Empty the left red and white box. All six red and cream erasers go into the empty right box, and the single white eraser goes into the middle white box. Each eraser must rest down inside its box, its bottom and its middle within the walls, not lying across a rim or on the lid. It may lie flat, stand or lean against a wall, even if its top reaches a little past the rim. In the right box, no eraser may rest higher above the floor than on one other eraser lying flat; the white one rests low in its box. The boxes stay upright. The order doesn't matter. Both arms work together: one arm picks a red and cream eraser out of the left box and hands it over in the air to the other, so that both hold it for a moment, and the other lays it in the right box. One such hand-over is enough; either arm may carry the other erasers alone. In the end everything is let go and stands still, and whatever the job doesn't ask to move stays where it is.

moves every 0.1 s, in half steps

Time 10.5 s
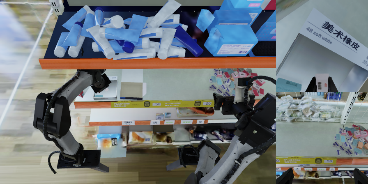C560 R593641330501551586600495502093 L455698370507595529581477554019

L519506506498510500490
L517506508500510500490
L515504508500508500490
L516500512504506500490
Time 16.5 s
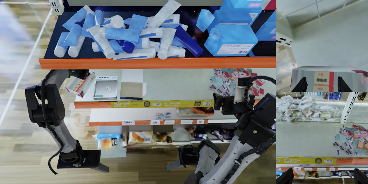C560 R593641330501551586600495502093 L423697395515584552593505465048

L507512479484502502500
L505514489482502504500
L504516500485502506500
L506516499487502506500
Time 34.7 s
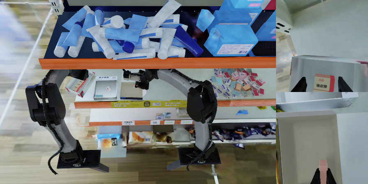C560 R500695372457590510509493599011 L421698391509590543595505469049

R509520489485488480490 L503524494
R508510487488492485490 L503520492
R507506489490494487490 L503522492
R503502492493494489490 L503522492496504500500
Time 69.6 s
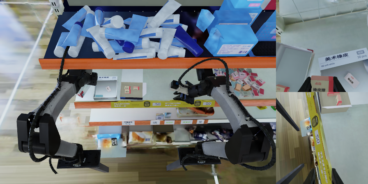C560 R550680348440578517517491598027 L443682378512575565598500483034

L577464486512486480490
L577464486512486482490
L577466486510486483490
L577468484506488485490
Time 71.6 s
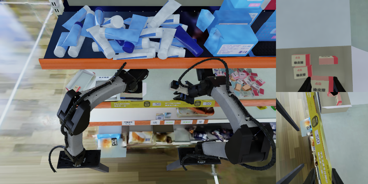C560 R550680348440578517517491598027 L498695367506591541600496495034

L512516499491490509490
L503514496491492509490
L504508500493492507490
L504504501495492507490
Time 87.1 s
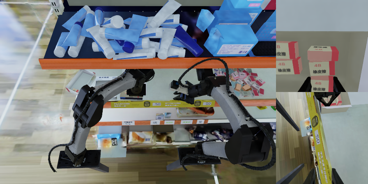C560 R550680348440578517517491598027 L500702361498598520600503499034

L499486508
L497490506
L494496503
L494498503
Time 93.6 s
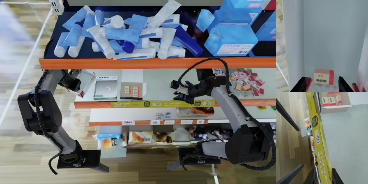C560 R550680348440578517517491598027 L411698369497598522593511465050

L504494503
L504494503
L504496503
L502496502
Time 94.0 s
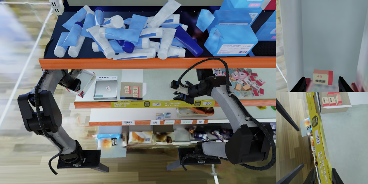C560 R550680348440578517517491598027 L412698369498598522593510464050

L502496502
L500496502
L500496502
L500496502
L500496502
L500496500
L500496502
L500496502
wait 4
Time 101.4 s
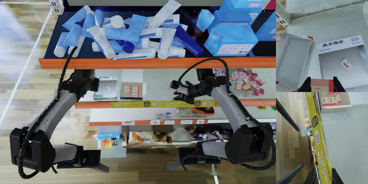C560 R550680348440578517517491598027 L445679368502575566598510485034

L579492500508488487490
L581490500506486487490
L579490500507486489490
L579492500501486492490
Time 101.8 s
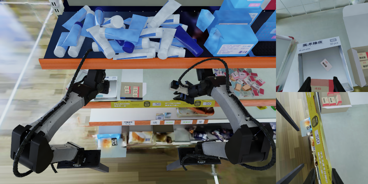C560 R550680348440578517517491598027 L458679365505574567599505486034

L578494498497486494490
L574496497496486497490
L576500493494486497490
L576506493490486499490
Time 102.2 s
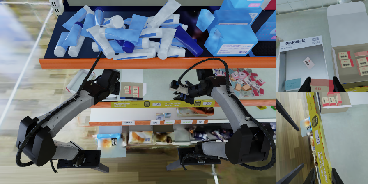C560 R550680348440578517517491598027 L471679363505576564599503488034

L564506496490486499490
L560516497486486504490
L558528493483486508490
L554546495473486511490
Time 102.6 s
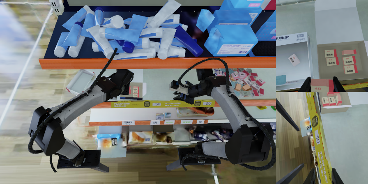C560 R550680348440578517517491598027 L482681362503581558599503490034

L544564495465486514490
L522570495458486515490
L513572490451488514490
L504564487447488515490
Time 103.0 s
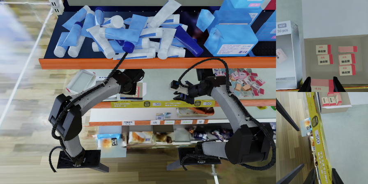C560 R550680348440578517517491598027 L487690362495591541599509493034

L495558491447488513490
L489546489459490511490
L490542487463492511490
L496538486467494512490
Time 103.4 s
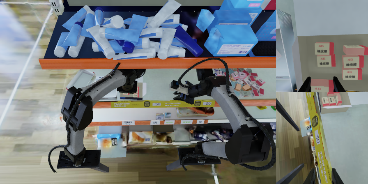C560 R550680348440578517517491598027 L487695363490597524599511495034

L501532494473494509490
L497534492477494509490
L495534491481494510490
L497532494483494510490
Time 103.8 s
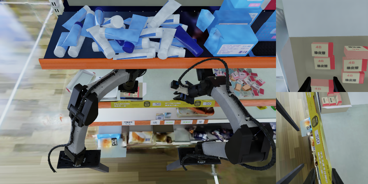C560 R550680348440578517517491598027 L488697363488598515599513495034

L502530500489494507490
L503528506491494505490
L500524504493496505490
L499520504495496505490
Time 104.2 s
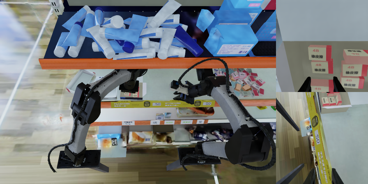C560 R550680348440578517517491598027 L488699363487598513599514496034

L498520500495496505490
L498518500495496505490
L498518498495496505490
L498518500495496505490
L498516498495496505490
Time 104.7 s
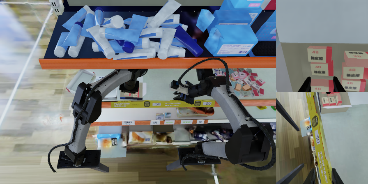C560 R550680348440578517517491598027 L488700364486598512599515496034

L498510498
L498504498
hold
hold
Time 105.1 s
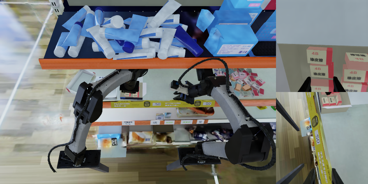C560 R550680348440578517517491598027 L488701364485598511599515497034

hold
hold
L498500498500502502514
L498500498500502502509
L502490500504502500507
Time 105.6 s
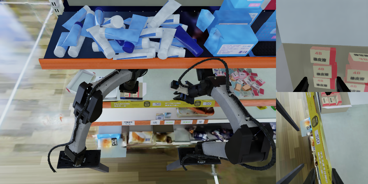C560 R550680348440578517517491598027 L487701364484598511599517498044

L512484503507502495500
L518470512523502489500
L523456521538502485500
L523442521554500481500
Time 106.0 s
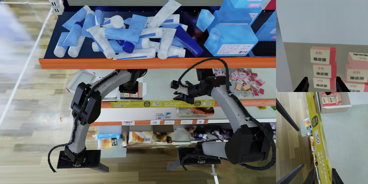C560 R550680348440578517517491598027 L487700364486598516599515499043

L527426519562502482500
L526412513566502482500
L526406511568504480500
L517408504564504480500
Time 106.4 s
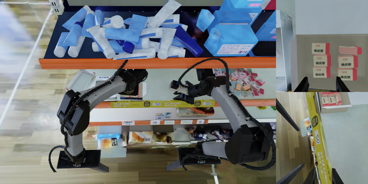C560 R550680348440578517517491598027 L489693361492592539600510499043

L512408499562504480500
L510420499550502482500
L510434501538502485500
L506448503529500488500
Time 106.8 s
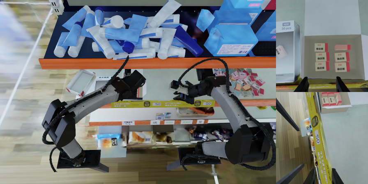C560 R550680348440578517517491598027 L488686359497584555600505498043

L504458500523502491500
L501462494519502492500
L503458492519504492500
L503458494519502492500
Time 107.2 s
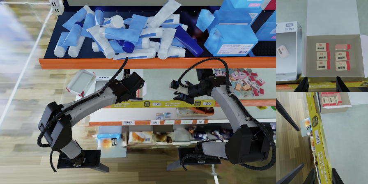C560 R550680348440578517517491598027 L488685357498582558600504497043

L506462497517502492500
L506466501515502494500
L506470503513502494500
L506470503513502494500
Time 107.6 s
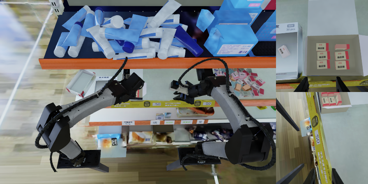C560 R550680348440578517517491598027 L488684357498581559600504497043

L506470503513502492500
L506474501511502495500
L504482501508502497500
L502492502
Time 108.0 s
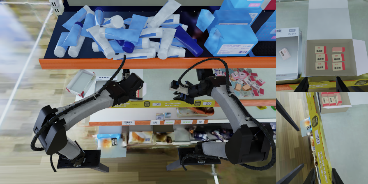C560 R550680348440578517517491598027 L488680357501578563600501497043

L500502502
hold
hold
hold
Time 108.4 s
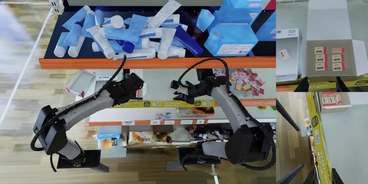C560 R550680348440578517517491598027 L489680357501577563600501496043

hold
hold
hold
hold
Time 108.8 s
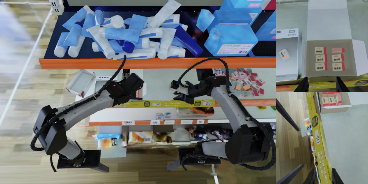C560 R550680348440578517517491598027 L489680357501577563600502496043

hold
hold
hold
hold
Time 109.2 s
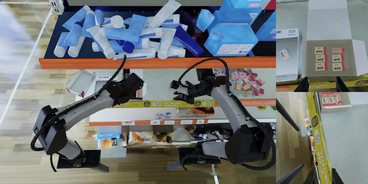C560 R550680348440578517517491598027 L489680357501577563600502496043

hold
hold
hold
hold
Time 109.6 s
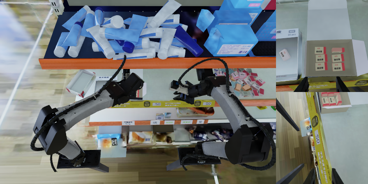C560 R550680348440578517517491598027 L489680357501577563600502496043

done
